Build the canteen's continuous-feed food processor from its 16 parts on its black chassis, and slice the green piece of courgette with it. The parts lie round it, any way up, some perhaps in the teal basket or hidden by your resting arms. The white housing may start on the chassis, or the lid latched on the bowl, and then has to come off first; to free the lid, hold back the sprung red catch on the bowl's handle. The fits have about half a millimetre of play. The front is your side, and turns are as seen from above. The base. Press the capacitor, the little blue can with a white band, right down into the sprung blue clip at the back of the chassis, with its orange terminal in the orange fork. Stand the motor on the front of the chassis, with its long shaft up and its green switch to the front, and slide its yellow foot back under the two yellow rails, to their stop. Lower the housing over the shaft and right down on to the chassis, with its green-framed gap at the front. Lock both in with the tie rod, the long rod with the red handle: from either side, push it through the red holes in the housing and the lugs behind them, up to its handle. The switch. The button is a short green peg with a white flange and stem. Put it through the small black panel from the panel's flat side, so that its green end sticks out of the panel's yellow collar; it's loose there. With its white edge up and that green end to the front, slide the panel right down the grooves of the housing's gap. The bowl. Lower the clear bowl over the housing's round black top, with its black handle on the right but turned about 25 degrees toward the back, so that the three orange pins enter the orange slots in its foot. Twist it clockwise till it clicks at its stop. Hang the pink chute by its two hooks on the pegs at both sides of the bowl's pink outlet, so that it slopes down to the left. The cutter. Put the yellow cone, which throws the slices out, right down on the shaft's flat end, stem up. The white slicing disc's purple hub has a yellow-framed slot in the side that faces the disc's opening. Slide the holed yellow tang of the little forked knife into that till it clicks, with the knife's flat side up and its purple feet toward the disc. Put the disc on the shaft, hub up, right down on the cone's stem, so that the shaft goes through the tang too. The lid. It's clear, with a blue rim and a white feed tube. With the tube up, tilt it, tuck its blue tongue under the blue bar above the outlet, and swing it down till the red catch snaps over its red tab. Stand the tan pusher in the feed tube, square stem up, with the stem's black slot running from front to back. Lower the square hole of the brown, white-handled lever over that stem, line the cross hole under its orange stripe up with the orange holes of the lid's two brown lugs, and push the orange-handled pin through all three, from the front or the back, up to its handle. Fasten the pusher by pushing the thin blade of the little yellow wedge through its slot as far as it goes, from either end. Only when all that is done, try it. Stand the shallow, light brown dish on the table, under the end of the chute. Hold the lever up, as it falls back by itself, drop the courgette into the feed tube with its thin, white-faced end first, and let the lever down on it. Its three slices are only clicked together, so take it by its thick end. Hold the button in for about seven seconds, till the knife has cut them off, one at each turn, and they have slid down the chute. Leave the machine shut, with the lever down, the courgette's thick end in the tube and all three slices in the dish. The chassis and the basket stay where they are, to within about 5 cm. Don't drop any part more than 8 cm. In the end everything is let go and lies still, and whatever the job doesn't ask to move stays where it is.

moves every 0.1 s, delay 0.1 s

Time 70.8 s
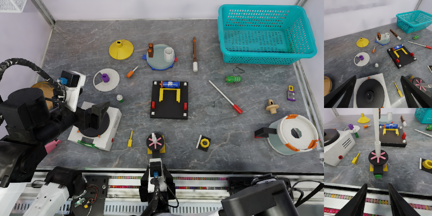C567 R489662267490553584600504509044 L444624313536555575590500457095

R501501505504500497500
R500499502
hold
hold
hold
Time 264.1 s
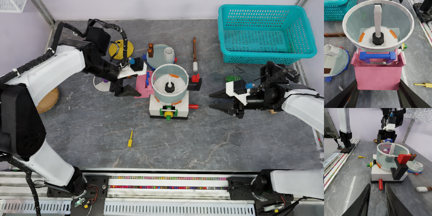C567 R533642317404526509508493599031 L475648335572569497495501400071

L503502501500501490490
L503502501499501490490
L503503501499501490490
L503504501499501489490
L503505501498501488490
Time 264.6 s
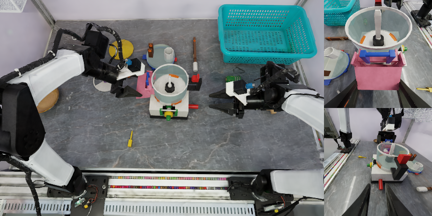C567 R533642317404526509508493599031 L475648335578563498495502400071

L504506501498501488490
L503505501498501490490
L503504501498501492490
L502504501498501494490
L502504501498501495490
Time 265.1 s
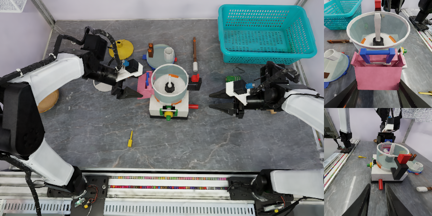C567 R533642317404526509508493599031 L476648334582557498496502400071

L502504501498501495490
L501503501498501496490
L500503501
L499502500
L499502501
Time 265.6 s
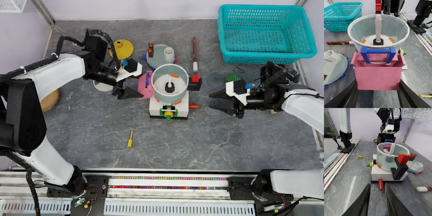C567 R533642317404526509508493599031 L477649335585552496495500400071

L499502500
L499502501
hold
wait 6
R506495501499508498500 L499501500500500501514
R512490501497516497500 L499501500500500501514
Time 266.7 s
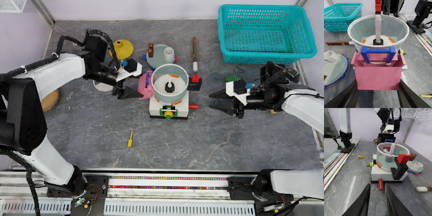C567 R533642317404526510508494599031 L477649335585552496495500400071

R516485501497522495500 L492497500500500501512
R518480506497525495500 L485489500
R520482510495527495500 L479483501
R521487509493528495500 L478480500
R521489507492528495500 L480482499498493501500
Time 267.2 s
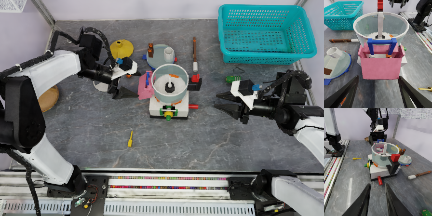C567 R537636315410532530531497595031 L471648336584554497496501400083

R521489506493528495500 L482483500496487503500
R522490505492529494500 L482484506495481504500
R523493503492529494500 L481482512495477505500
R523494502491530495500 L480484523496475505460
R522493502492529495500 L480488529495474506460
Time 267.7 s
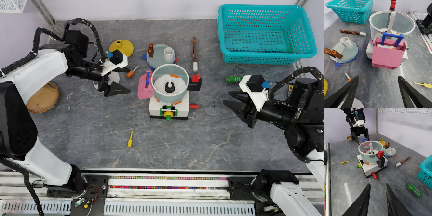C567 R544630314427541554560501580031 L463645340580559508513495401074

R522490502493530494500 L480492534495474506476
R524485504495530494500 L480491539496473506500
R525481505496531494500 L480490547498473506500
R527480505498532494500 L480491552498473506500
R522482506500525496500 L485494540499480503500
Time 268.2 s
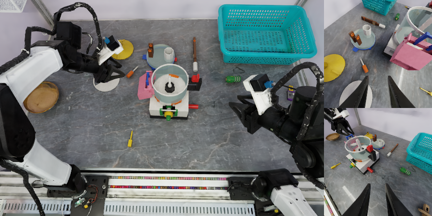C567 R548629311448553567581504559031 L456645352568569525542490410041

R519484507503518497500 L486499540498479503500
R516485509505512499500 L487499542498478504500
R510483509507508500500 L491495537500483503500
R507480509508505501500 L491495540501481504500
R505479509509504501500 L489496542500479504500
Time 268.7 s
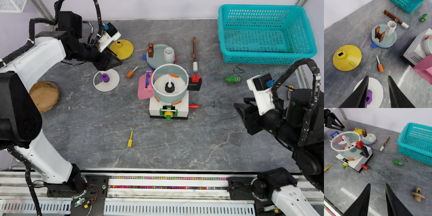C567 R552630310462560571589503546031 L451648365556575535563489423041

R503480508509503501500 L493495536501483503500
R501484507507501501500 L493497539501481503500
R500489506505501501500 L493498539500479504500
R500494504 L496495534502483503500
R499498502 L496497532501482504500
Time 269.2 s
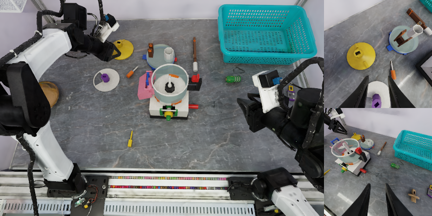C567 R553625312464554576590500543031 L447652377542581542579491439041

L495497529500482504500
L496495530501483503500
L497497525500483503500
R500502499 L497499520499483503500
R500502499 L498498518500484503500
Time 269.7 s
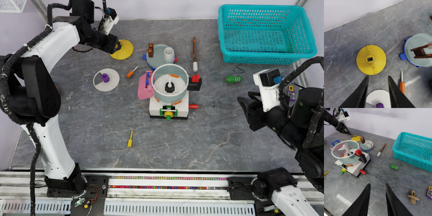C567 R553624312464553577590500543031 L444654387529584545589494454041

R500502499 L499497516500486502500
R500502499 L500494512501489501500
R500502499 L500494512502489501500
R500502499 L501495511501488501500
R500502500 L502496512501487502500
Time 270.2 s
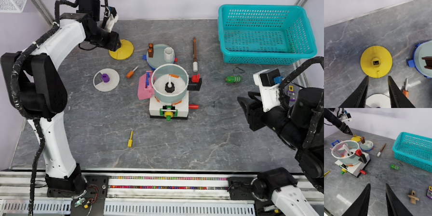C567 R553624312464553577590500543031 L443657390519587545594497467041

R500502500 L502497513501486502500
R500502500 L502496510501489502500
R500502500 L501493507502492501500
L501491506503494500500
L502490506504496499500
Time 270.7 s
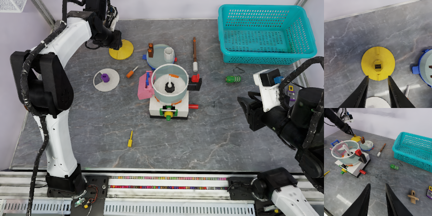C567 R553624312464553577590500543031 L443659392511589544597500477041

L503489506504497499500
R500502500 L504489506504498499500
L504490506504498499500
L503490506504499499500
L502491506504499499500
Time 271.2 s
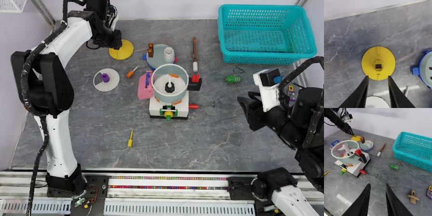C567 R553624312464553577590500543031 L443659392510589545598500479041

L500491505504500499500
L500492504503500500500
L500493502
L500494501
L500495501
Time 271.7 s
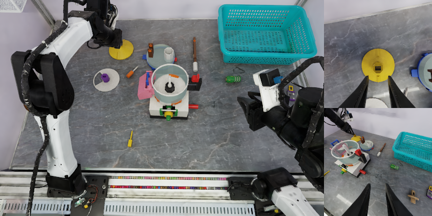C567 R553624312464553576590500543031 L444658394510588547598500480041

L500495501
L500495500
L500496500
L500496500
L500496500
L500497500
L500497499
L500497499
L500497499
L500498499
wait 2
L500502499
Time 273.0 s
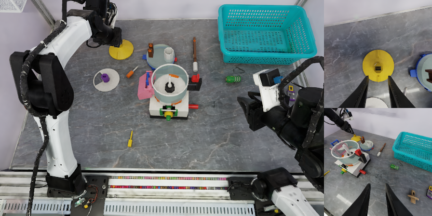C567 R553624312464553576590500543031 L444656394510587548598500480041

L500502499
L501510503500499500500
L501516506500498499500
L501517507
L502522507
L502527507498498500500
L501531507497498500500
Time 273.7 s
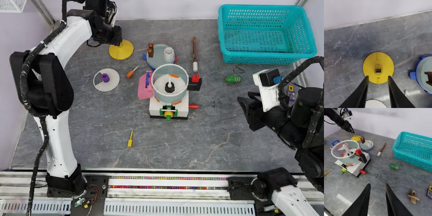C567 R553625312464553576590500543031 L444655396510586551598500481041

L501531506496498500500
L501534506496498500500
L501534506496498500500
L501534507496499499500
L502534507496499499500
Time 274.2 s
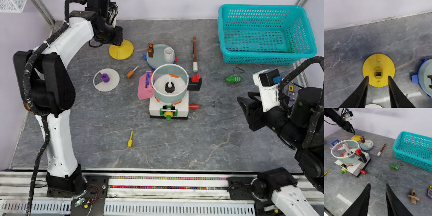C567 R553625312464553576590500543031 L444657397509585551598500481041

L502532506496499499500
L501530504496499500500
L501527503496499499500
L501526503497499499500
L501527502496499499500
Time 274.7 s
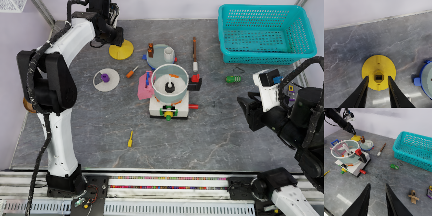C567 R553625312464553576590500543031 L444659398509585551598500481041

L501528501496499499500
L501525500496499500500
L500517499497499500500
L500506500
hold
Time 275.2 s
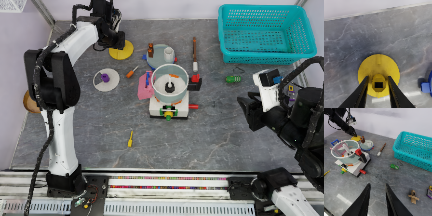C567 R553625312464553576590500543031 L444666399509587548598500482041

L501498500
hold
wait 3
L500499500500500500460
L500499500500500500460
L500499499500500500478
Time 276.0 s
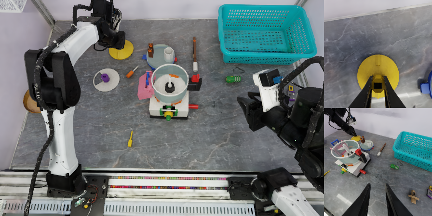C567 R553625312464553576590500543031 L445666399509587549598500483024

L499500499500500500478
L500500499499500500478
L500490499
L499480499
L500470499
L500466499
L499475498
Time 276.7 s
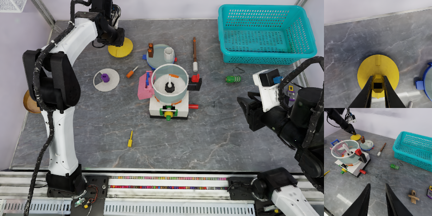C567 R553625312464553576590500543031 L445661399509587549598500483024

L499484497
L499492496
L500494497
L500493499
L500492500
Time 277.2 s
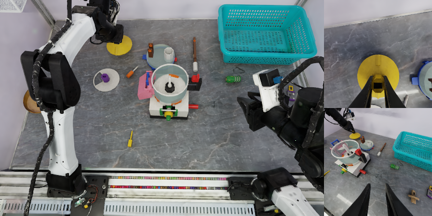C567 R553625312464553576590500543031 L444658399509588547598500483024

L500492501
L500493501
L500493501
L500493501
L500493501
L500493501
L500493501
L500493501
L500494501
L500494501
L500496501
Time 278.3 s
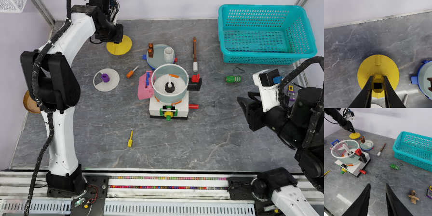C567 R553625312464553576590500543031 L444657399509588547599500483024

L500498501
hold
hold
hold
L501496486
L502491472
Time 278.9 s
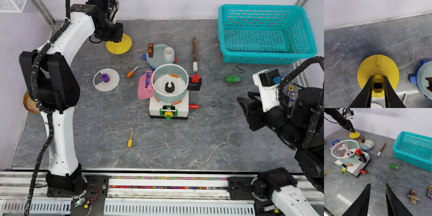C567 R553625312464553576590500543031 L444656399509587548599500483024

L502488463
L504485463
L505488465
L504494462
L503502473
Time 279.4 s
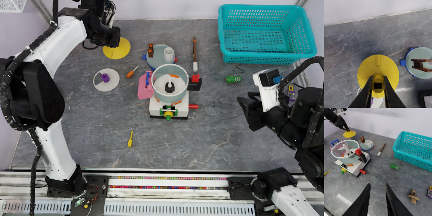C567 R553625312464553576590500543031 L446646384510587549598499482024

L503502474
L503501471
L504500461497500501490
L503501470
L504499470498503501490
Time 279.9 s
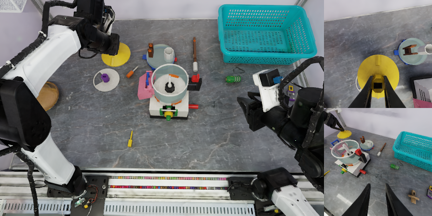C567 R553625312464553576590500543031 L448640372511586550598499481024

L504503466496505502490
L506505458494508502490
L506507466494507502490
L507504466495509502490
L509505463494511502490
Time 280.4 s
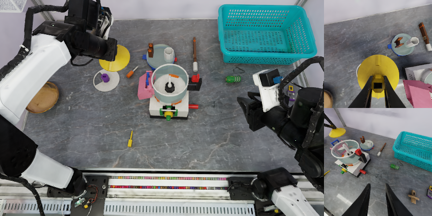C567 R553625312464553576590500543031 L450631361513584553597499477024

L511506456493514503490
L509509465493512502490
L510507465493512502490
L511508463492513502490
L514506457492515503490
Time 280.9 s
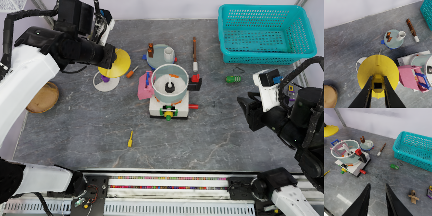C567 R553625312464553576590500543031 L453624349519583552594500466024

L512509465492513503490
L512508466492513503490
L513508465492514503490
L516505460492516503490
L513505468493513502490
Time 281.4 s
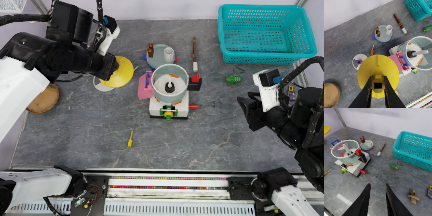C567 R553625312464553576590500543031 L458618336525584548588501452024

L514503469493513502490
L517501469493515503490
L521496465493517503490
L517496474495514502490
L517495474495515502490
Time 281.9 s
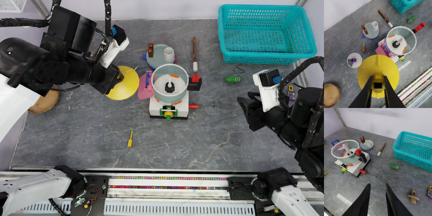C567 R553625312464553576590500543031 L464613323532585542579501438024

L520496473495517503490
L524497473495518503490
L529495473495522503490
L531496475495524503490
L524502483494519503490
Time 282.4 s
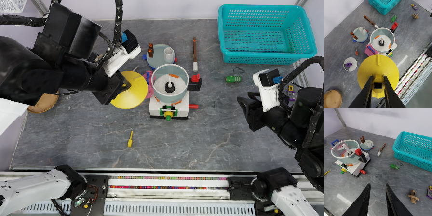C567 R553625312464553576590500543031 L472605313540584536564502423024

L528510491493520505490
L532517497493522506490
L539520506494527506490
L541523513494529505490
L537529522495527504490
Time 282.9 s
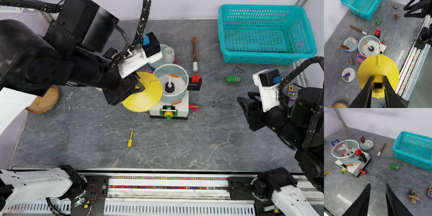C567 R553625312464553576590500543031 L483601310547585525543503410024

L534534527495526504490
L529534526495524503490
L525534531496521502490
L521535530495519502490
L518535528495517502490
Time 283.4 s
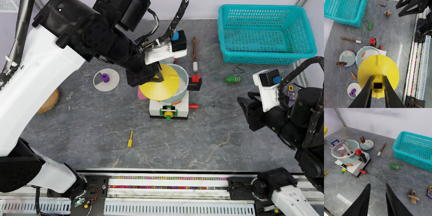C567 R553625312464553576590500543031 L494607321549586513518504402024

L516534523494515502490
L512532517494513502490
L510530513493511501490
L508529510493509501490
L507529509492507501490
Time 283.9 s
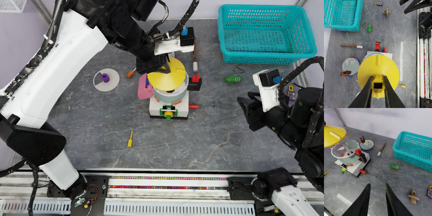C567 R553625312464553576590500543031 L499612330550586508505507400024

L506529508492506502490
L506528507491506502490
L505528507491506502490
L505529507491505502490
L504529504491504502490
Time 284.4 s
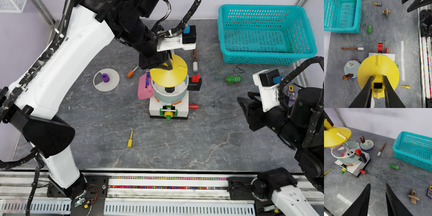C567 R553625312464553576590500543031 L500614333551586507500508400024

L504528502491504502490
L503526500491503501490
L503525500491503501490
L503525500491503501490
L503525500491503502490
